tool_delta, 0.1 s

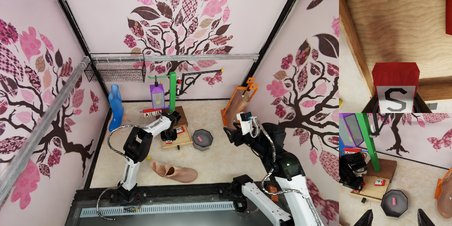R 296 550 366, -38 39 84, 91 0 42, 54. L -3 847 453, 0 100 0, 100 0 9, 42. Camera 911, 0 77 64, 100 0 0

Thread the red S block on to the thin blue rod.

R500500500500500500499 L512493492496508502458
